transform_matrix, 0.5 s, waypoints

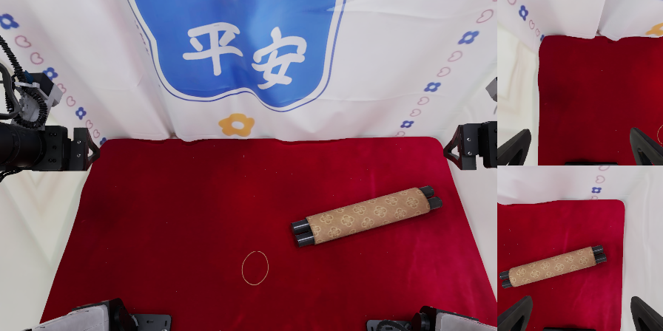R 278 -352 296, 45 1 -89, 1 -100 0, 94. L 271 354 302, 47 1 -89, 1 -100 0, 94. Camera 5 11 718, 50 5 -86, 3 -100 -4
right matrix: 0.894 0.014 0.447 0.278 0.011 -1.000 0.009 -0.352 0.447 -0.003 -0.894 0.296; gripper: 0.094
left matrix: 0.885 0.012 0.465 0.271 0.011 -1.000 0.006 0.354 0.465 0.000 -0.885 0.302; gripper: 0.094

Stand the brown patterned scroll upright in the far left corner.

right matrix: 0.909 -0.186 0.374 0.281 -0.198 -0.980 -0.005 -0.340 0.368 -0.070 -0.927 0.268
left matrix: 0.834 0.047 0.549 0.239 0.037 -0.999 0.030 0.350 0.550 -0.004 -0.835 0.302
